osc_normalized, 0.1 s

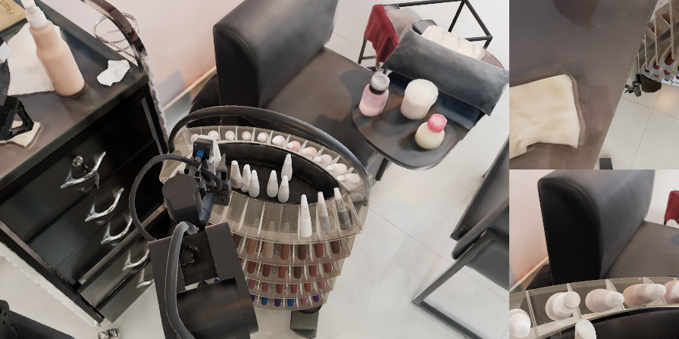R 438 6 798, 97 16 -20, 16 -99 -1, 34. L 278 281 996, 45 1 -89, 2 -100 0, 92. Camera 6 -242 1522, 51 19 -84, 35 -94 0

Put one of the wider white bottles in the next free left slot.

[0.026, 0.002, -0.013, 0.001, -0.016, 0.000, 0.26, 0.000, 0.000, 0.000, 0.000, 0.000, 0.000, -1.00]
